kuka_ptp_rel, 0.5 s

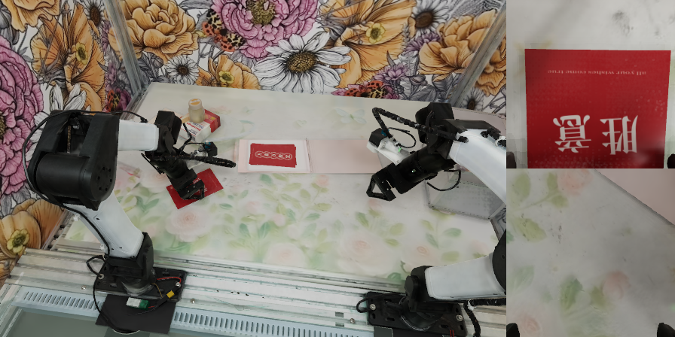R joints 4 73 55 -55 -17 -36, 260 -245 122, 26 30 -92, 66 -75 -6, 95. L joints -1 87 43 -31 15 48, 284 251 22, 23 -27 -94, -78 -62 -2, 94. Camera -246 20 723, 65 7 -76, 11 -99 0

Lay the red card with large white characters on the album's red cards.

R: PTP_REL {A1 0.20, A2 -0.21, A3 -0.25, A4 0.10, A5 0.36, A6 0.23}
R: GRIP(95.4)
L: GRIP(95.4)
